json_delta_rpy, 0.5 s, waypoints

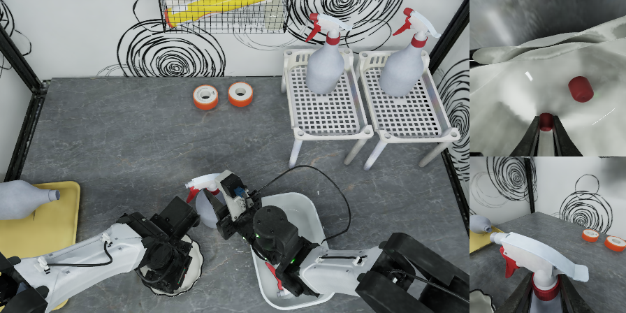R 327 35 151, 73 66 -16, 67 -74 -1, 32. L 182 113 21, -7 -17 -98, 94 -35 0, 16. Camera 6 1 845, 50 -1 -87, -2 -100 0

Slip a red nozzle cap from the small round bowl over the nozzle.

{"right": {"grip": 0.28}, "left": {"position": {"x": -1.0, "y": 1.4, "z": 40.5}, "rotation": {"roll": 0.4, "pitch": 0.5, "yaw": 0.0}, "grip": 0.10}}
